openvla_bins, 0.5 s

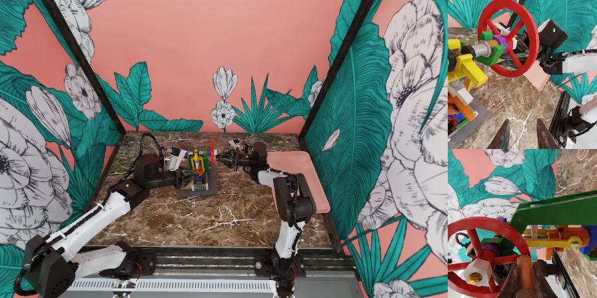R -24 40 857, -100 -8 4, -2 64 77, 16. L -115 98 754, 85 -9 52, 53 16 -84, 31. Camera 910, 2 -63 -78

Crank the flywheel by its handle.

127 129 128 128 128 128 101 128 128 128 128 128 128 82
